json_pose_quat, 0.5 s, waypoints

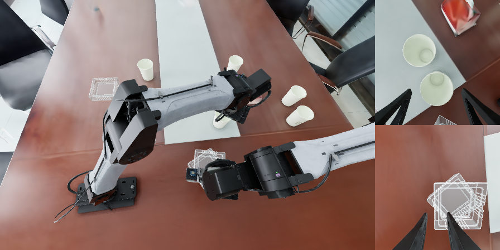R -18 -12 94, 7 25 -97, 97 -22 1, 38. L 230 -116 115, 37 -25 -89, -56 -83 0, 94. Camera -53 106 597, 43 -11 -89, -13 -99 6
{"right": {"position": [-0.018, -0.012, 0.094], "rotation": [0.074, -0.775, -0.618, -0.105], "gripper": 0.038}, "left": {"position": [0.230, -0.116, 0.115], "rotation": [0.068, 0.931, -0.284, 0.220], "gripper": 0.094}}

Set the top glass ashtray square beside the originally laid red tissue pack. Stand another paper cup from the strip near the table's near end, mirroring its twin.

{"right": {"position": [-0.019, -0.012, 0.059], "rotation": [0.079, -0.773, -0.621, -0.103]}, "left": {"position": [0.230, -0.115, 0.078], "rotation": [0.063, 0.930, -0.284, 0.224], "gripper": 0.095}}
